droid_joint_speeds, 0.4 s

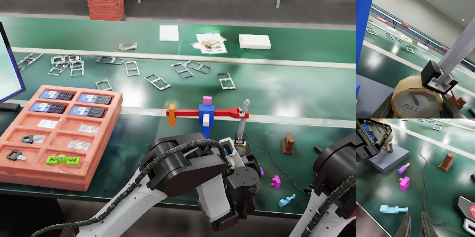R joints -57 101 44 -30 -64 -94, 269 -337 67, 77 47 -43, 57 -82 11, 16. L joints -60 140 64 80 -61 -26, 377 -151 84, 100 3 3, 1 -88 48, 58. Camera -262 -45 730, 76 8 -64, 10 -99 0

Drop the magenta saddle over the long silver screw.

[0.00, 0.00, 0.00, 0.00, 0.00, 0.00, 0.82, 0.01, -0.01, -0.03, 0.02, 0.01, -0.07, 0.82]
